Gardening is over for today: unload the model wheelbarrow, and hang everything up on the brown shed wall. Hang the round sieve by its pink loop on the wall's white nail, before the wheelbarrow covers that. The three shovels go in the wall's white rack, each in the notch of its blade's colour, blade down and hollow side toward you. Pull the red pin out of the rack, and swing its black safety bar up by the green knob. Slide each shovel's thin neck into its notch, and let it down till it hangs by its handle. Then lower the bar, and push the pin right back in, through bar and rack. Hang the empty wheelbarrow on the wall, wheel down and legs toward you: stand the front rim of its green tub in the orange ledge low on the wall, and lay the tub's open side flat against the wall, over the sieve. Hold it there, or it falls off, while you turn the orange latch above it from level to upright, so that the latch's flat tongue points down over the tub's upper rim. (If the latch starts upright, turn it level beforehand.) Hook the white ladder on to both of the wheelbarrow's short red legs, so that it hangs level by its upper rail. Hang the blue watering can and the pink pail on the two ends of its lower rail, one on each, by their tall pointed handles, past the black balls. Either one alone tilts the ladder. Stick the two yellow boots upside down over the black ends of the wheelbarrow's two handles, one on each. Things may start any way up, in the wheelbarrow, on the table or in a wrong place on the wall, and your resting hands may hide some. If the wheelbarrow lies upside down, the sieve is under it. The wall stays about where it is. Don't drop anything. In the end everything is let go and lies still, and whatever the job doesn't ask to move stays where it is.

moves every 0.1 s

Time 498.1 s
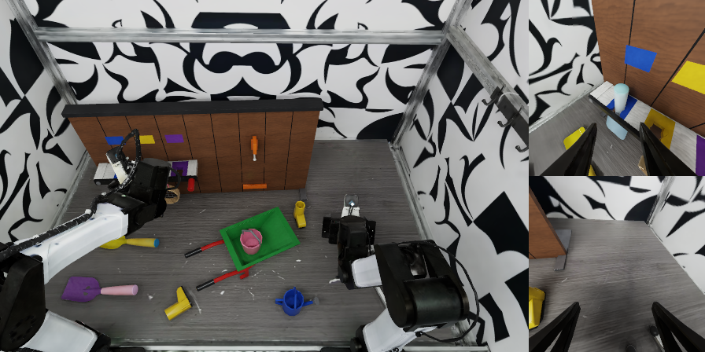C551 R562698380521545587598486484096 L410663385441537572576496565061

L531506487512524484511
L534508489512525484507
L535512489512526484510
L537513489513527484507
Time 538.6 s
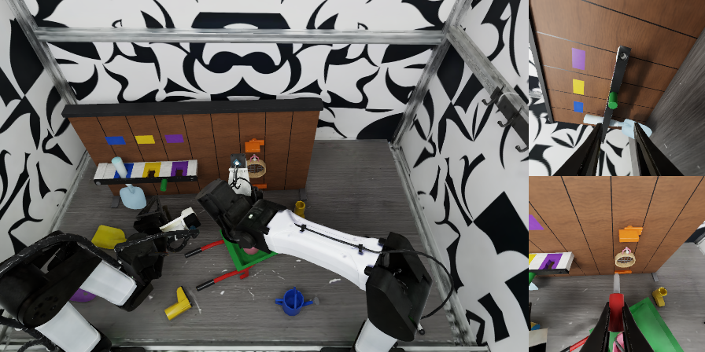C551 R485656374499550586600496503017 L431678375491502600524597501044

R501498496 L504498509502502501500
R500496499 L504499508
R500498501 L504498506
R500500501 L504497504
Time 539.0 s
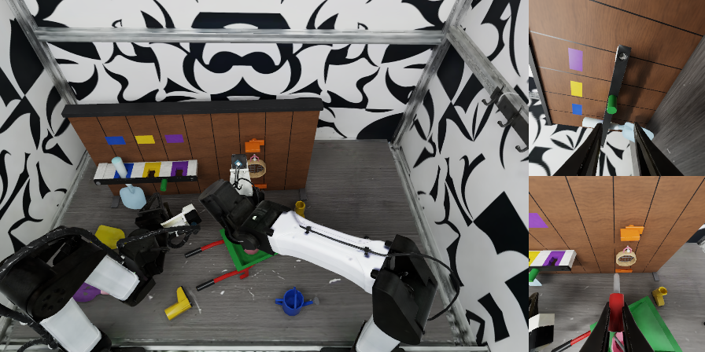C551 R485655373497551586600497506017 L431679377491501600523597501044

L504497502
L504498500
L504498500
L504498500
L504498500
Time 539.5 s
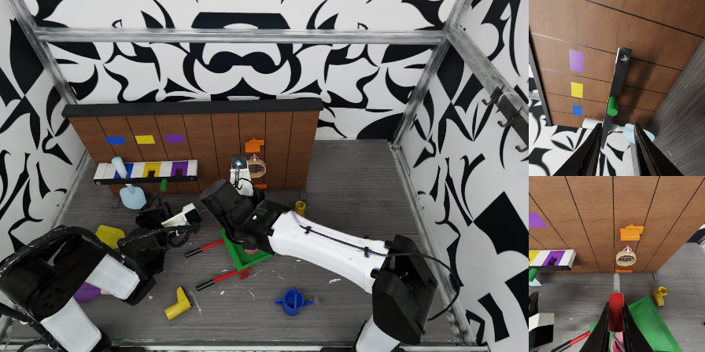C551 R485655373497551586600497506017 L432678378492501600523597501044

L503498500
L502499499
hold
hold
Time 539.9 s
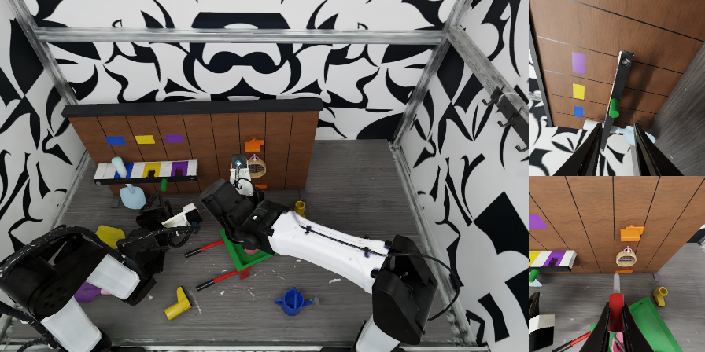C551 R485655373497551586600497506017 L432678378493500600524597502044

hold
hold
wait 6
L497500509500499500493
L496498516500499500493
